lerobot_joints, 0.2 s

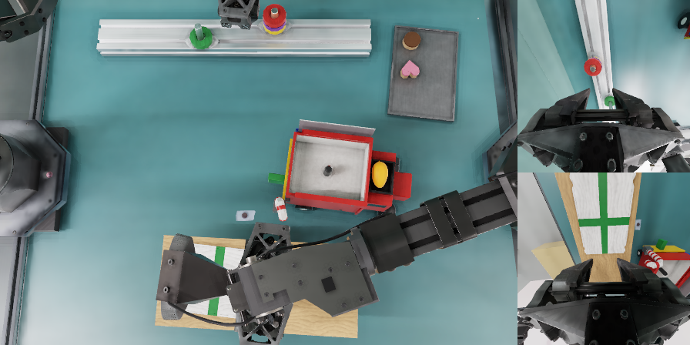R joints 20 31 -25 1 84 26, -175 6 133, 0 0 -100, 99 -11 0, 53. L joints 34 31 -19 -3 75 43, 273 41 106, -2 -5 -100, -99 14 1, 49. Camera -167 -9 796, 23 4 -97, 1 -100 -4
{"right_j1.pos": 20.3, "right_j2.pos": 31.0, "right_j3.pos": -24.9, "right_j4.pos": 1.0, "right_j5.pos": 83.9, "right_j6.pos": 25.7, "right_grip.pos": 72, "left_j1.pos": 33.5, "left_j2.pos": 30.9, "left_j3.pos": -18.6, "left_j4.pos": -2.5, "left_j5.pos": 75.4, "left_j6.pos": 42.5, "left_grip.pos": 66}

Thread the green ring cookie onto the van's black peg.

{"right_j1.pos": 20.3, "right_j2.pos": 31.0, "right_j3.pos": -24.9, "right_j4.pos": 1.0, "right_j5.pos": 83.9, "right_j6.pos": 25.7, "right_grip.pos": 72, "left_j1.pos": 34.9, "left_j2.pos": 24.7, "left_j3.pos": -8.8, "left_j4.pos": -1.2, "left_j5.pos": 72.3, "left_j6.pos": 48.9, "left_grip.pos": 71}
